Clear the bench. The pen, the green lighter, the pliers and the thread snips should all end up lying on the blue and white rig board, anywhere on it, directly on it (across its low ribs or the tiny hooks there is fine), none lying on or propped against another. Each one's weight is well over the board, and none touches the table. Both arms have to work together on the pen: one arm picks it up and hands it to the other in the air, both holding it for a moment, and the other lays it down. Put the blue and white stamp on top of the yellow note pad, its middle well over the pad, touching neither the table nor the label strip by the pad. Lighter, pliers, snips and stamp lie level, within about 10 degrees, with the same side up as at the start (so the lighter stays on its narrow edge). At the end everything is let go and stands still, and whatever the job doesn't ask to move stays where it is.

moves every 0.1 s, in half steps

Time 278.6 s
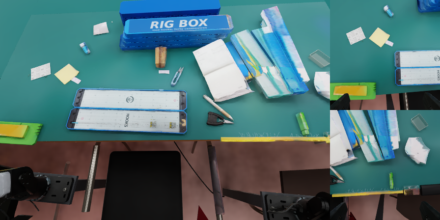C566 R613565299501589546600502494094 L392563315505587549600499492095

R480518500500488500500 L504520522500494500500
R457538500500474500500 L511540545500488500500
R451544498500470500500 L511546555500486500500
R441540500502464500500 L510544569504480501500
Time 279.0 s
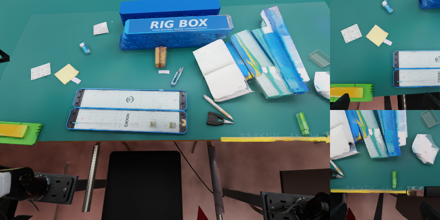C566 R608572299497590543600502503094 L395570318504589545600498494095

R438536504506460501500 L506540578509476502500
R440532504506462501500 L504536573511478502500
R438536504504460501494 L505538576511476502489
R436538505506460501494 L504540579511476502489
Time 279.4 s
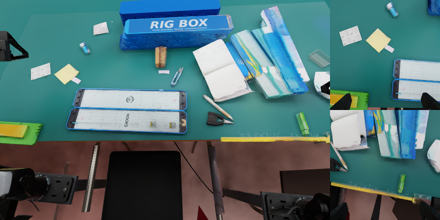C566 R600579299490591541598501521091 L397578327500589545600499503087

R440536504506462501500 L507536574511478502493
R437538502505462503500 L505542576508476500492
R436538505507460503500 L508542578510476500492
R439534502505462503500 L506538572509478502495
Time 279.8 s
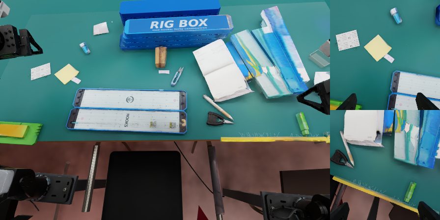C566 R591588299483591538592501539089 L399586337495589545599499512077

R437538500505460503492 L508544572509478502492
R435538503507460503492 L507544574509476502492
R437538500505462503500 L506540570509478502495
R435542501503462504500 L506542572509476502492
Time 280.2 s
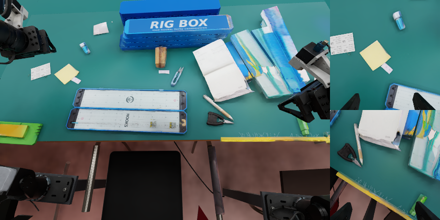C566 R582594299476591535583501555082 L401595346491589544598500520068

R433544503503460504500 L507540576511476502492
R437544502501462504500 L509530574511478502495
R437548500500460502493 L510528580513478502492
R435548501503460504493 L511526584515476501492
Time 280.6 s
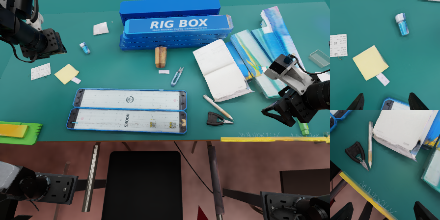C566 R573602300471591530572500570078 L403605355486590542596501529057

R439544500501462504495 L510522578515478501500
R436548499501460504500 L510528578513478502500
R433548499501458504500 L510530580511478502500
R436546497501462504500 L509526576511478502500
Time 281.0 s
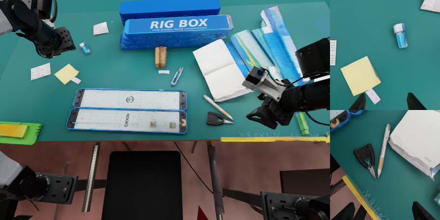C566 R565609300467591525559500580075 L405611363483589542593501537054

R436548495498460502500 L509532576509478502500
R438546496501462504500 L508534570509478502500
R440546494501462504500 L507532566509478502500
R456532493499472504500 L503520544507484503500
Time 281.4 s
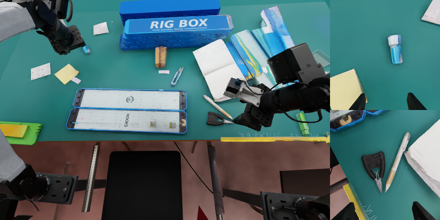C566 R556617300464591518542499591075 L407620374479589541589500545054

R462524493499476504500 L502514538505486503500
R466522493499478504500 L501508536505488505500
R465522491497478505500 L504510538505488505500
R467522490496480503500 L503518526501490504500
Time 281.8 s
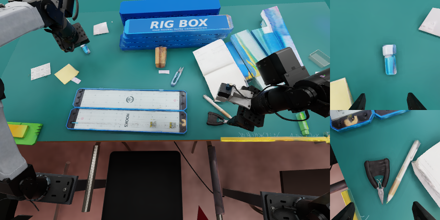C566 R552620301462591516535499594075 L408621380477587543587499549054

R471518489496484503500 L501520516499490504500
R473514489496484503500 L499516515499490504500
R476510491497486505500 L499512515499492504500
R478510490497486505500 L499510516501492504500
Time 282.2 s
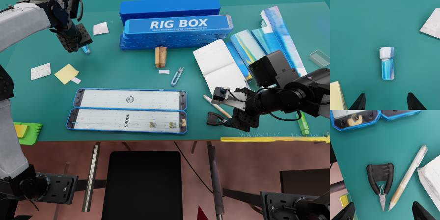C566 R549623301462591513529498596075 L409625382476588541585499552054

R476510491497486505500 L499510515499492504500
R480508490495488503500 L498510511499494506500
R484506489495492503500 L499508506499496506500
R486502491495494503500 L498504500499496506500
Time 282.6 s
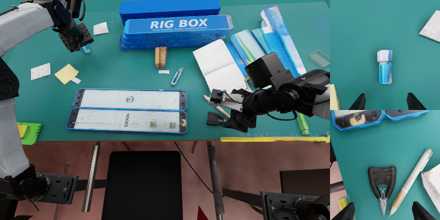C566 R548625300462592512526499597075 L409626384475588541585499553054

R486498493497494505500 L496502501
R488496492497494505500 L496504501
R488498492497494505500 L496504501
R490498492496496503500
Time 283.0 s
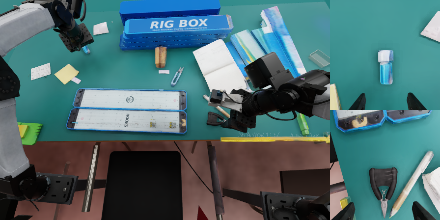C566 R547625300460591511525499597075 L409626384473587541584500554054

R493498495
R496498499
hold
hold
